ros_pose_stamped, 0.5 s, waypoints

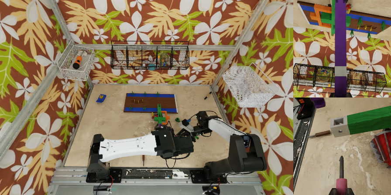R 201 -139 116, -10 89 -45, 97 -2 -25, 11. L 184 -13 270, 82 2 -57, -10 99 -12, 12. Camera -109 64 874, 63 0 -78, 0 -100 1
right_pose: {position: {x: 0.2006, y: -0.1390, z: 0.1155}, orientation: {x: -0.652, y: -0.549, z: -0.290, w: 0.435}}
right_gripper: {position: 0.0110}
left_pose: {position: {x: 0.1838, y: -0.0126, z: 0.2699}, orientation: {x: -0.070, y: 0.883, z: -0.028, w: 0.463}}
left_gripper: {position: 0.0115}

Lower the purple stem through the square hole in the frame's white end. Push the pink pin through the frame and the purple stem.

right_pose: {position: {x: 0.1997, y: -0.1390, z: 0.1160}, orientation: {x: -0.653, y: -0.548, z: -0.288, w: 0.436}}
right_gripper: {position: 0.0000}
left_pose: {position: {x: 0.1910, y: -0.0309, z: 0.2636}, orientation: {x: 0.009, y: 0.873, z: -0.001, w: 0.488}}
left_gripper: {position: 0.0000}
